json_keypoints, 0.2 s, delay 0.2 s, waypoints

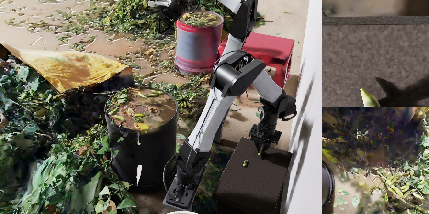R 273 -274 504, 47 0 -88, 0 -100 0, 95. L -205 -38 182, -1 1 -100, -99 11 1, 10. Camera -196 923 1048, 30 -74 -60, -93 -38 0
{"right": {"points": [216.7, -273.9, 609.5, 273.4, -216.6, 503.7, 273.6, -331.2, 503.9]}, "left": {"points": [-204.8, -39.8, 301.9, -220.4, -36.6, 182.1, -190.6, -40.0, 181.9]}}

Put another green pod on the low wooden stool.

{"right": {"points": [216.6, -273.8, 609.5, 273.3, -216.5, 503.7, 273.6, -331.1, 503.9]}, "left": {"points": [-204.3, -34.4, 297.2, -217.1, -31.6, 177.1, -188.5, -34.6, 177.4]}}
